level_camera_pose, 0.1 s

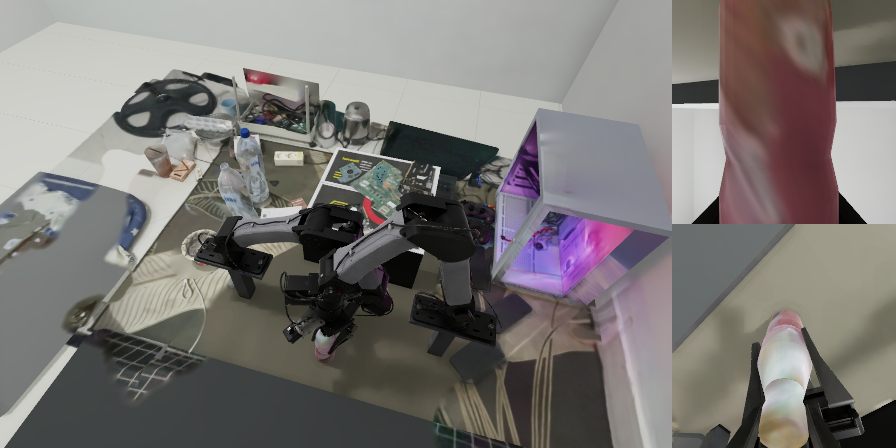R -23 886 370, -7 100 -4, -55 -1 84, 30. L -32 974 361, -56 42 -71, 79 1 -61, 54. Camera 1083, 0 78 62, 100 0 0
R494722343493600496445499584030 L492744340444542429579501439054

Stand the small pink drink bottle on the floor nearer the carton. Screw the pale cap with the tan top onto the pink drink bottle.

R495724342494600496484503599026 L492744340444542429579501439046
